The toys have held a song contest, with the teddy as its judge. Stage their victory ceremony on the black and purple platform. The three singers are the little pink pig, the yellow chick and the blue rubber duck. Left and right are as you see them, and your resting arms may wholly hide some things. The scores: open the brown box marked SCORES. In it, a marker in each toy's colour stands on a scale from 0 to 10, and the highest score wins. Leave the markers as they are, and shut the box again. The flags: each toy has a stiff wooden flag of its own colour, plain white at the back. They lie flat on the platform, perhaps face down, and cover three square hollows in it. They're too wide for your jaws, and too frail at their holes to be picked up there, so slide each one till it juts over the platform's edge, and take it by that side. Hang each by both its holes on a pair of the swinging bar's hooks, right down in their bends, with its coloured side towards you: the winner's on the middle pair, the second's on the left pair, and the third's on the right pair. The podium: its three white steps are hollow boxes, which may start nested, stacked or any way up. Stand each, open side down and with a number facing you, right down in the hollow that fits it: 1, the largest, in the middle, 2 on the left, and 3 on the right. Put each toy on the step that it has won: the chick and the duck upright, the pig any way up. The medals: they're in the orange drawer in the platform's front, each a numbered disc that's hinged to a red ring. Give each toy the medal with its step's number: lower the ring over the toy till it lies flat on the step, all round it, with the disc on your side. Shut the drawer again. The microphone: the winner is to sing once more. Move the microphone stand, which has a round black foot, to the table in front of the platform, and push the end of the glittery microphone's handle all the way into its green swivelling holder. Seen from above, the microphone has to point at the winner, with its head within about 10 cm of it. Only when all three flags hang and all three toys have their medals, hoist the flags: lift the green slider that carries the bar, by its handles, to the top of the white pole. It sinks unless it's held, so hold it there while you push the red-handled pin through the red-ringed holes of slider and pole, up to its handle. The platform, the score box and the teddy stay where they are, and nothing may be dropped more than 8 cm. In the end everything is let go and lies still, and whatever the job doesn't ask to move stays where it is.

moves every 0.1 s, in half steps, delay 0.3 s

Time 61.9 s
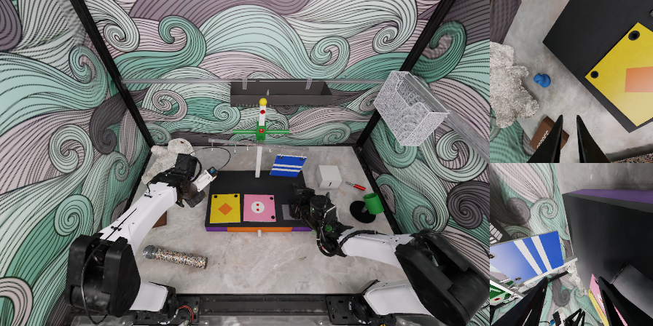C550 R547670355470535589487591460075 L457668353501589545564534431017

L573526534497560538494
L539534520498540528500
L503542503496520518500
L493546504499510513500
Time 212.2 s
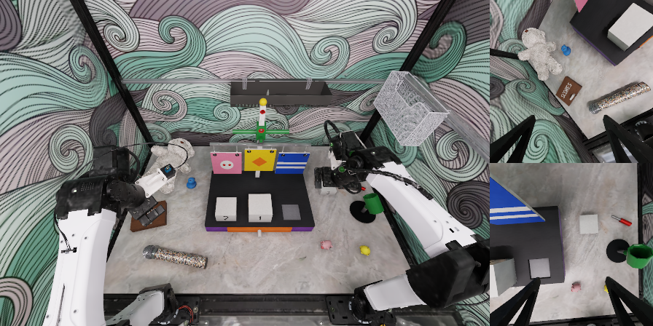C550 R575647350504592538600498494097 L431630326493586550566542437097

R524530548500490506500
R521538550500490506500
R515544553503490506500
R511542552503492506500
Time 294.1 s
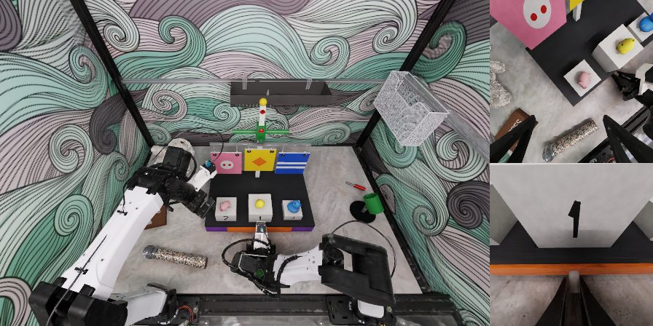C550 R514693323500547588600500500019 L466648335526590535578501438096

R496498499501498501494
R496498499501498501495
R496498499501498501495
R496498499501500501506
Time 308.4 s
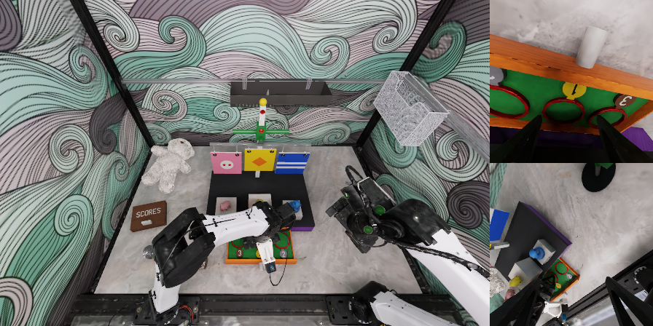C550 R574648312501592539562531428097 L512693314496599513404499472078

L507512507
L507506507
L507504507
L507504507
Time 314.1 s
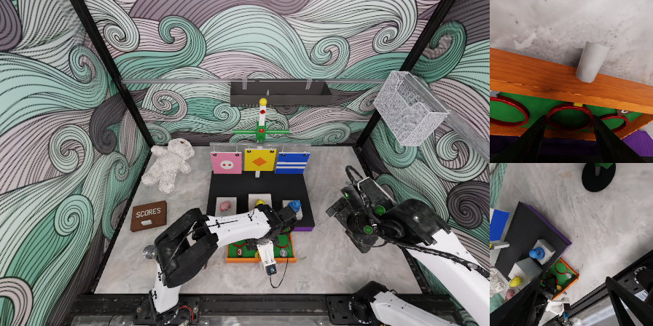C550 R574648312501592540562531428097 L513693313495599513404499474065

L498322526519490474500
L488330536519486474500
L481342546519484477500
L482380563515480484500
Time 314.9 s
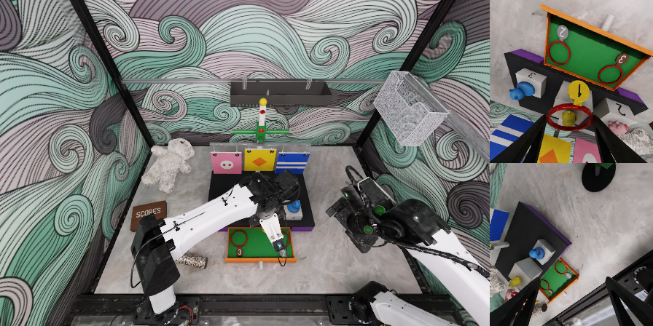C550 R574648312501592540562531428097 L517656324514596526408522467065

L490476534504490498500
L492470540507490496500
L492470540507490496500
L492470534507492496500
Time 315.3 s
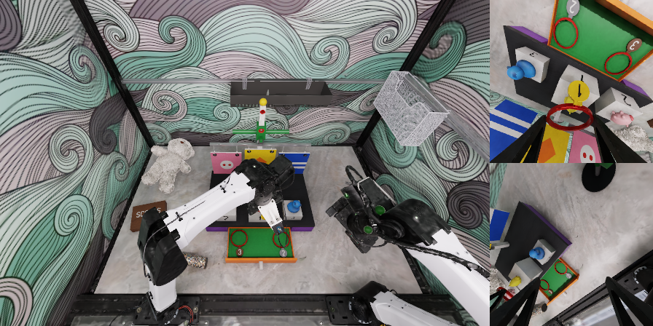C550 R574648312501592540562531428097 L516655333512595528411523461065

L496468527507494496500
L496468518507494496500
L497472511507496496500
L496478507506498497500
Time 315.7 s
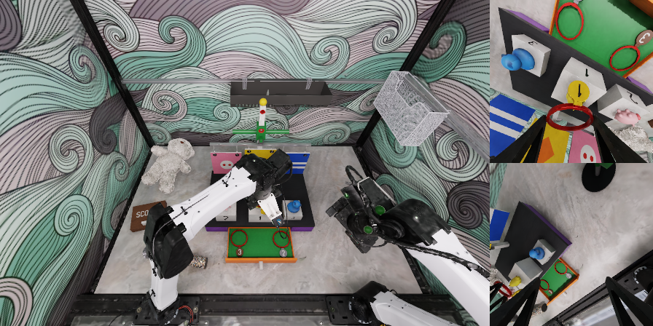C550 R574648312501592540562531428097 L515656338511595528413523457065

L497484506507498496500
L497486506507498496500
L497484506507498496500
L499472507508498494500
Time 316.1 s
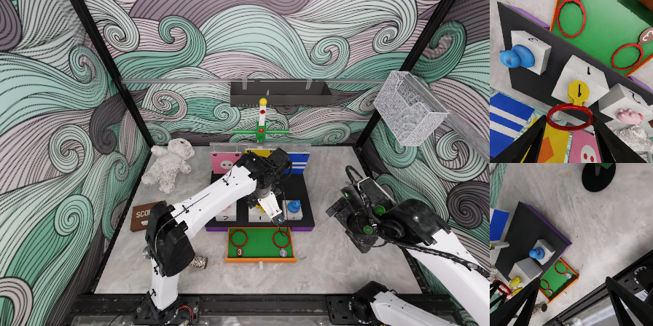C550 R574648312501592540562531428097 L515656339511595528413523456065

L500466508508498494500
L499466507508498494500
L499466507508498494500
L499466507508498494500
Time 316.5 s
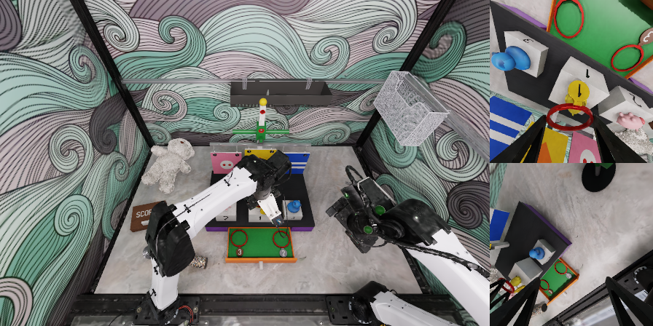C550 R574648312501592540562531428097 L515659339510596528413522456065

L499466507508498494500
L499466507508498494500
L499466507508498494500
L499468507508498494500
L499468507507498496500
L497470506507498496500
L497470506507498496500
L496476502506498497500
L496476502506498497500
L496476502506498497500
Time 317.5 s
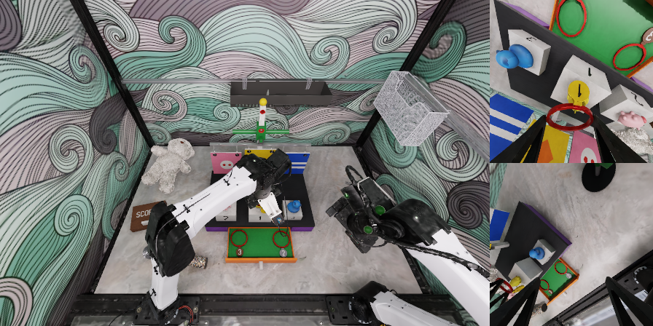C550 R574648312501592540562531428097 L515658340511595529413523456065

L496476502506498497500
L496476502506498497500
L496478502506498497500
L497482500
L499490501
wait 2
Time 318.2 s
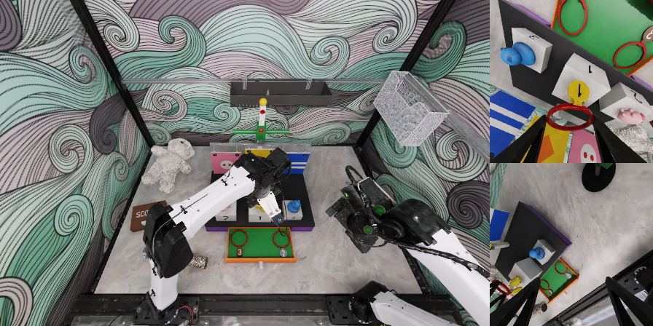C550 R574648312501592540562531428097 L515655340512594531414525457065

hold
L501510493489498512500
L501520484478500523500
L501536482474500525500
L491566475470500529500
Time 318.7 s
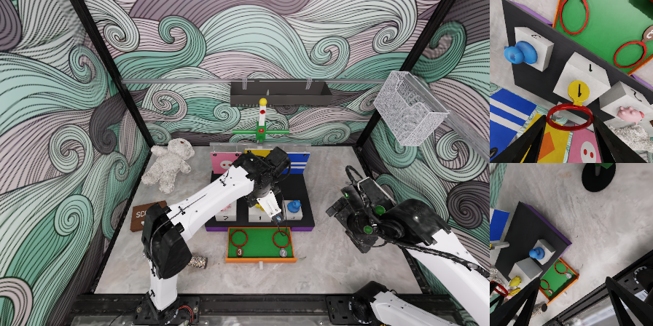C550 R574648312501592540562531428097 L515654340513594531414526457065

L484578471475500526500
L490568476482500519500
L495552482489502512500
L498552487490502510500
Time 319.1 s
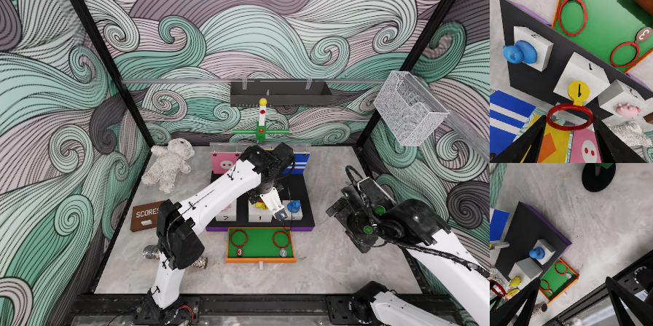C550 R574648312501592540562531428097 L516654341506597525413518454065

L503548494493502507500
L504546498494502506500
L503544497494502506500
L501544496494502506500
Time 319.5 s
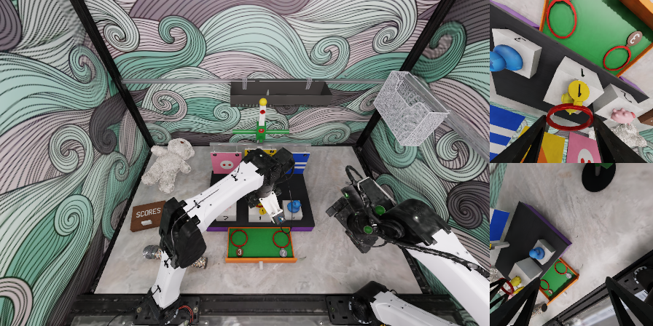C550 R574648312501592540562531428097 L514659339502598522413512453065

L500546497494502506500
L500546497494502506500
L500542497494502506500
L501534496494502506500
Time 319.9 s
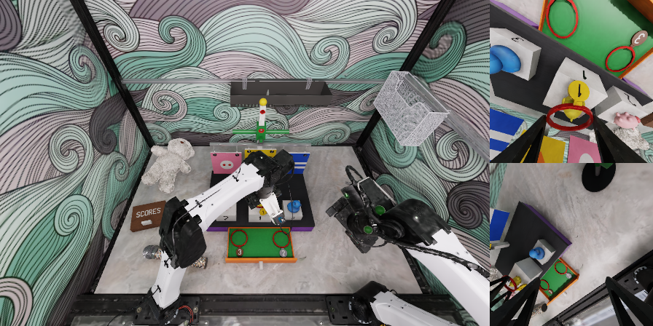C550 R574648312501592540562531428097 L515661339502598522413513453065

L500530494494502506500
L498530493494502506500
L498530493493502507500
L498530493493502507500
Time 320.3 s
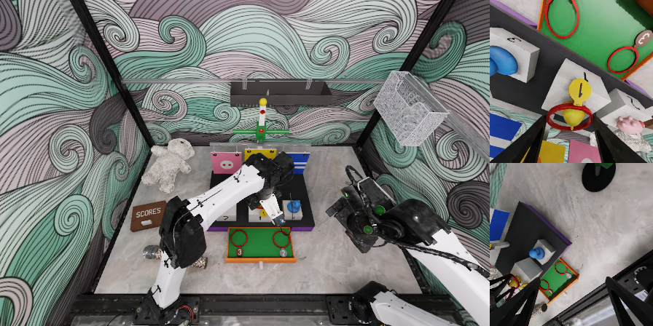C550 R574648312501592540562531428097 L515663340503598522413513453065

L496530493493502507500
L496530493493502507500
L497530492493502507500
L497530492493502507500
L497530492493502507500
L497530492493502507500
L497530492493502507500
L497528494493502507500
L498524496494502506500
L498518496496502504500
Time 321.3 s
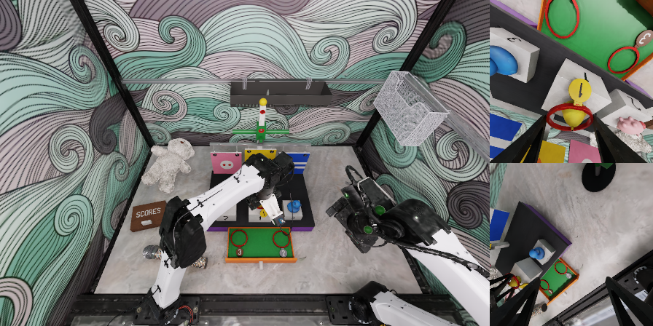C550 R574648312501592540562531428097 L515664340502598522413513453065

L498510496
L500508497
L500508497
L500508497
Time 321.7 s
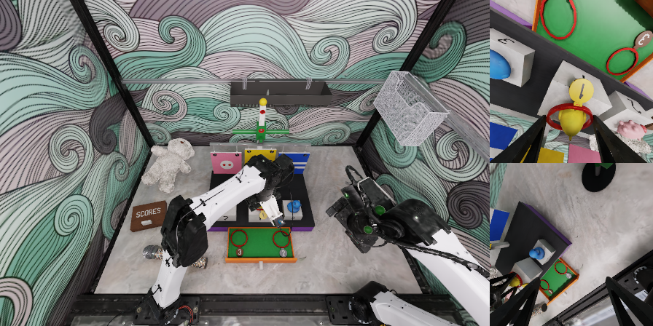C550 R574648312501592540562531428097 L515666339501598520412510453065

L500508497
L500508497
L500508497
L500506497
L501506499
L501504499
L501504499
hold
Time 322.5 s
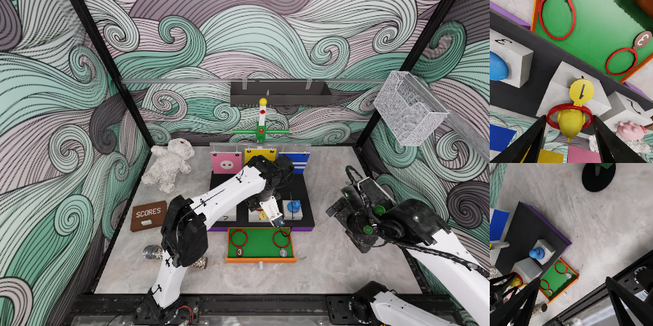C550 R574648312501592540562531428097 L514666339500598520412510453065

hold
hold
hold
L501502499500502500516
L501500499500502500516
L501500499499500499511
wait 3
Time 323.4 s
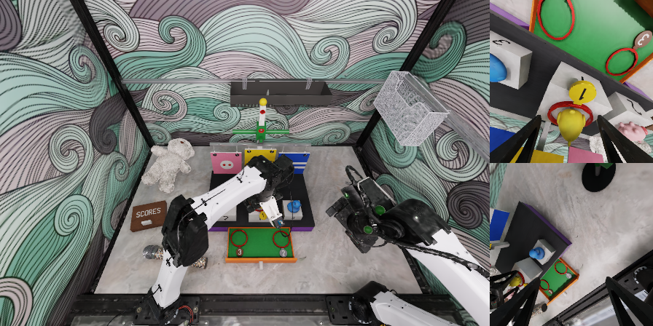C550 R574648312501592540562531428097 L514667339500598519412509453080

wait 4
L500474500507500493500
L501448501514500486500
L500424503519500480500
L500400503526498475500
R450512500501486493500 L460398495525480471500
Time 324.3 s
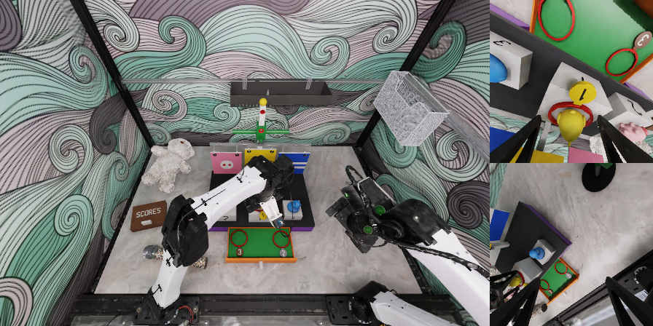C550 R574648312501592540562531428097 L515667339500598519412510453080

R401524500505472486500 L418410488520460470500
R361534501508462480495 L378426480515440470507
R359536509512466478495 L362432488513428469507
R365534515516470480494 L361436486512422467507
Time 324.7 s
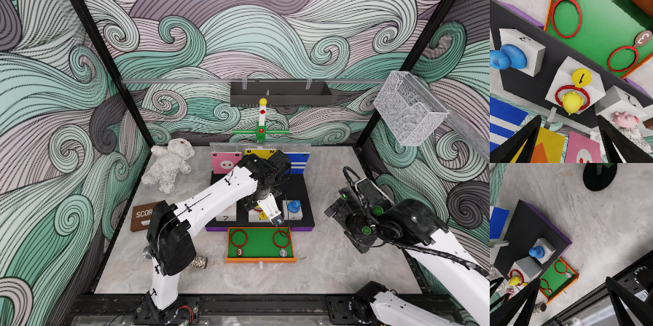C550 R571649312500592539566529431097 L512658338508596527415521452080

R363530519519470483500 L364442484512422467500
R363532519522470485500 L364446481510422466506
R363540516521468484500 L362448476509422467505
R366550513518466484495 L369452475508428469507
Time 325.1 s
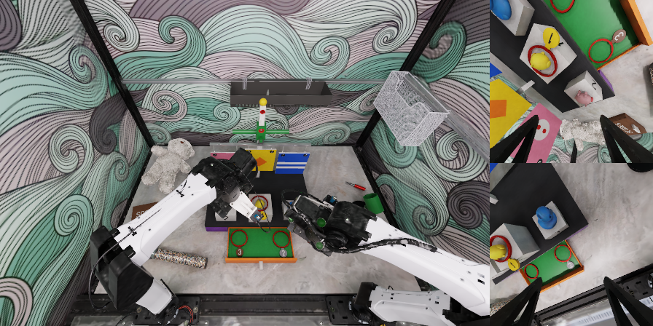C550 R549657310503593537584518449092 L492650334509594533435530431087

R366554513518464484495 L380458472506434473505
R367560512518462484495 L416472475502452480500
R366562510517460483500 L449482481501468484500
R372564510517460483500 L480490489501484490500
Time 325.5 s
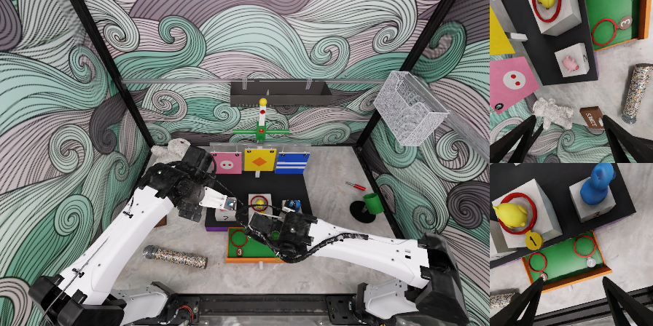C550 R524667311504590544594511469087 L466642331507591541477542412095

R377562510517460483500 L494492492503492491500
R421550516515472487500 L498490493503496494500
R460536522511482491500 L498490496504496496500
R491514521508490494500 L498490496506496497500
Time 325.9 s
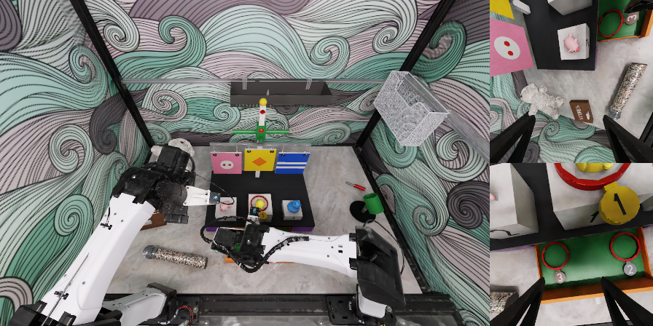C550 R503679311502588548599505488084 L457640329505591542494542409096

R499502516507494496500 L499488499507496496500
R505502513507498496500 L499488499507496496500
R509502511507500493500 L497488497507496496500
R510502512507500493500 L499488499507496496500
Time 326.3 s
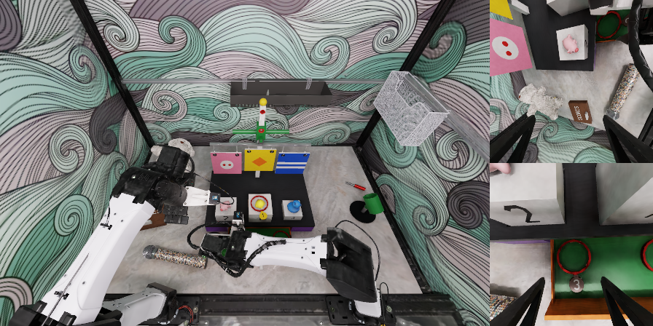C550 R494685312499586551600503498084 L457640328505591541495541409096

R512504511506500494500 L499488499507496496500
R510504510504500493500 L497488500507496496500
R510504510504500493500 L497488500506496497500
R512504508504500493500 L497488500506496497500
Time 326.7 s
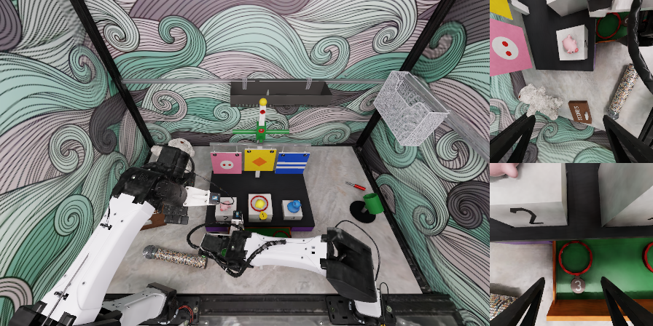C550 R494685312498586551600503499084 L457640328505591541495541409096

R512504508504500493500 L497488500506496497500
R512504508504500493500 L497488500507496496500
R512504508504500493500 L497488500508496497500
R512504508504500493500 L499488499507496498500
R512504508504500493500 L500490500506498497500
R510504507503500494500 L499492501506498497500
R510504504 L497492503506498497500
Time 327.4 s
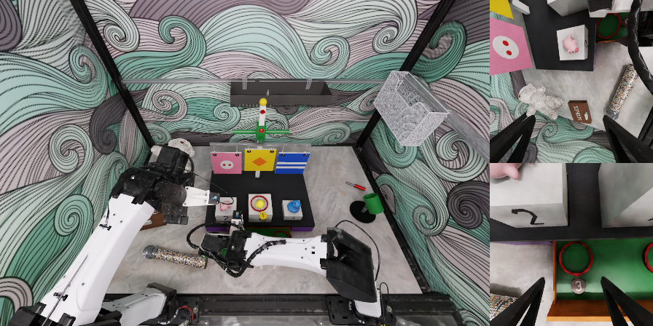C550 R493685313498586552600503499084 L457640328506591541495541409096

R509504503 L499492501506498497500
R507504501 L499492501506498497500
R507504501 L499490501507498498500
R507504501 L499492501506498500500
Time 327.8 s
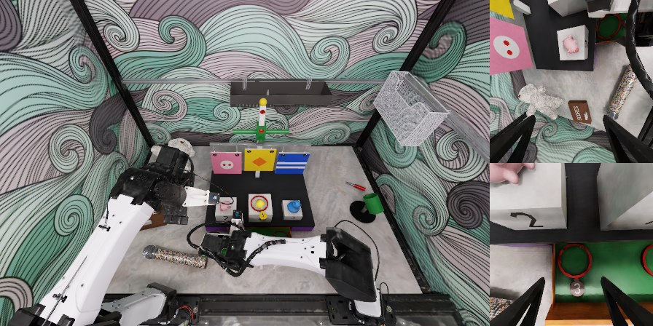C550 R494685314499585553600502499084 L457640328506591541496541409096

R507504501 L499492501506498500500
R507504501 L499492501506498500500
R507504501 L499492501507498498500
R506504500 L497492503507498498500
R506504497 L497492503506498500500
R506504497 L499492504
R504504498 L499492504
R504504498 L499492504
R504504498 L499492504
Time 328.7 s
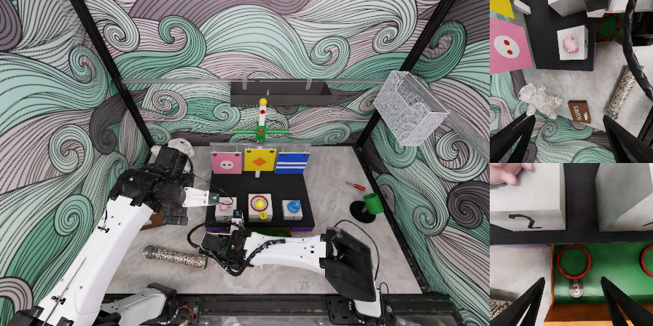C550 R494685314500585553600501499084 L457640328506591542496542409096

R504504498 L499492504
R504504498 L497492506
R504504498 L497492506
L497492506
L499492504
L499492504
L499492504
R499506504500500500495 L499492504
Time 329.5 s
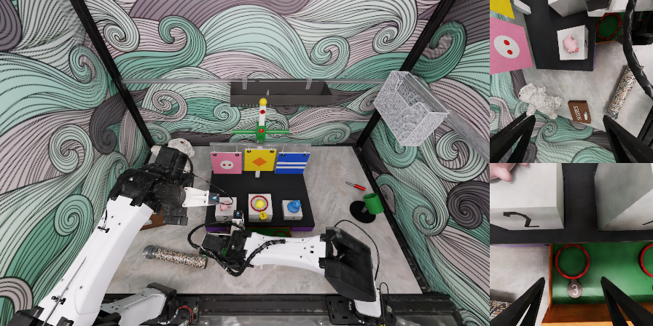C550 R495686314500585553600500499084 L457640328506591542496542409096

R497514509500500500495 L499492504
R496520513500500500492 L497492506
R493524516500500500492 L497492506
R493522516500500503492 L497492506
R490520516502500504495 L499492504
R490512510 L499492504
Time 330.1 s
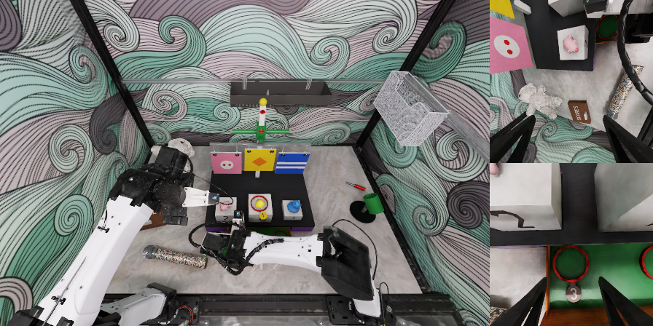C550 R496688315502585553600499499075 L457640328506591542496542409096

R488510510 L499492504
R489512509 L499492504
R490512510 L499492504
R492510509500498503508 L499494504
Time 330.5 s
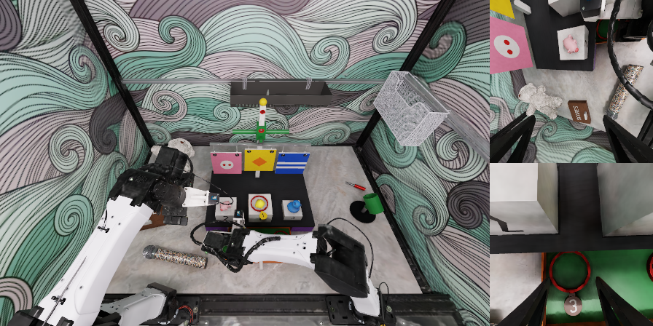C550 R496691317502585553600498498069 L457640328506591542496542409096

R492504506500498503508 L499494504
R492500503502498504505 L499496504
R489500500500500506500 L499498504
R486500500500500506500 L499498504
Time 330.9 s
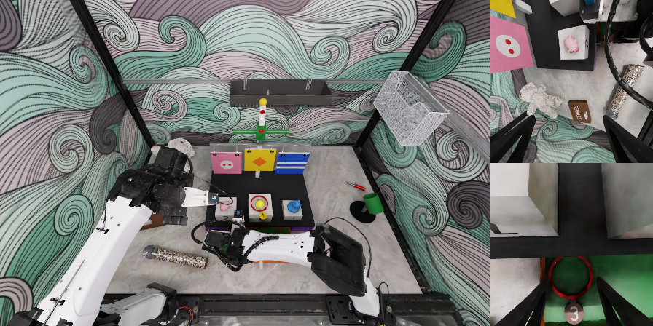C550 R496693318502585553600498498071 L456639328506590542497542410096

R486498500500500506500 L500498503
R486498500500500506500 L502498504
R486498500500500506500 L500498503
R486502503499500507500 L499498504
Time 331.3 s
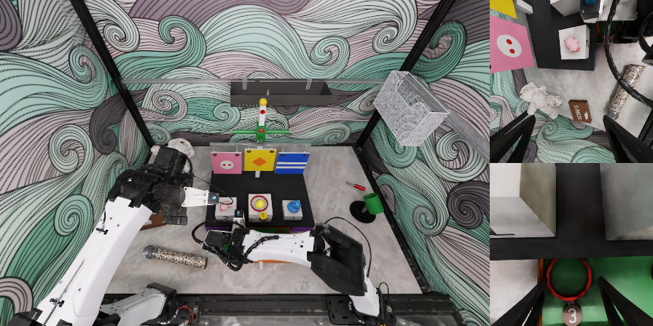C550 R496693318503585553600497499076 L456639328506590543497543410096

R486508506500500506500 L499498504
R486510509500500506500 L500498503
R486510506500500506500 L502498504
R485508505499498507500 L502498504
R483506500499498507500 L500498503
R483506500499498507500 L500498503
R483506500499498507500 L500498503
R483506500499498507500 L500498503
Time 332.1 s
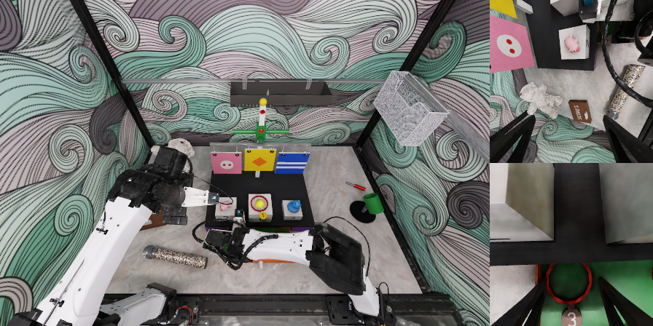C550 R497693319504584554600497498076 L456639328506590543497543410096

R483506500499500507500 L499498504
R483506500499500507500 L500498503
R483506500499500507500
R483506500499500507500
R483506500497500509500
R483506500497500509500
R483506500499500507500
R484506499499500507500
R484506499499500507500
R484506499499500507500
R484506499499498507500
R483506498499498507500
R484506499499500507500
R484506499499500507500
R484506499497500509500
R484506499499498507500
R484506499499498507500
R484506499499498507500
R484506499499500507500
R484506499499500507500
R484506499499500507500
R484506499499498507500
R484506499499498507500
R484506499499498507500
R484506499499500507500
R484506499499500507500
R484506499499500507500
R483506498499498507500
R484506496499498507500
R484506496499498507500
R484506496497498509500
R484506496497498509500
R484506496497498509500
R484506493496498507495
R483506492496498507495
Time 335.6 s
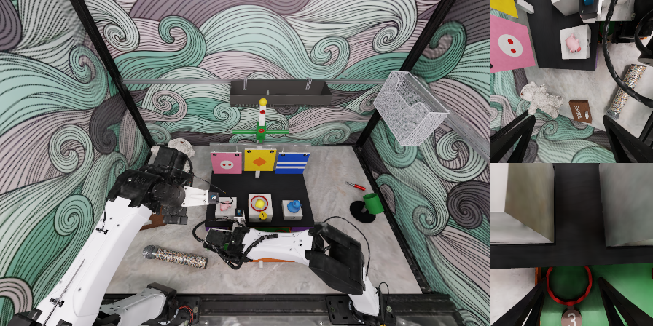C550 R497694320504584554600497498076 L456639328505590543497544410096

R486504492497498506490
R488504492496498504490
R491504492496498504490
R494502492496498502490
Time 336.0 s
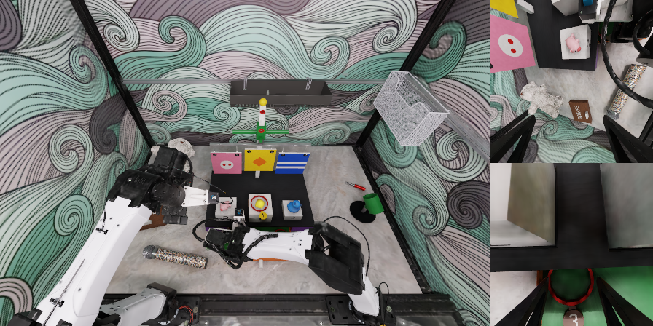C550 R496694320502584555600498498070 L456639328505590543497544410096

R494502489496498502495
R494502489496498502495
R496502490496498502495
R494502492496498502505
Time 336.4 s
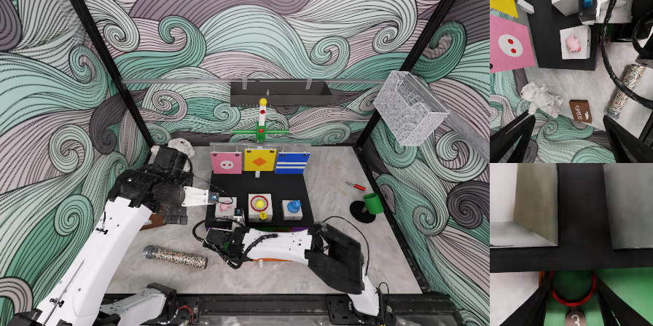C550 R495694321502584555600499498065 L456639328505590543497544410096

R494502492
R496502490
R496502490
R496502490
R496502490
R496502490
R494502492
R496502493
R496502493
R496502493
R496502493
R496502493
R497502494
R497502494
R497502494
R497502494
R497502494
R497502494
R497502494
R498502496
R498502496
R498502496
R498502496
R498490484
R498480473
R499460466
R499440460
R501416465
R502392472
R533366477504504504500
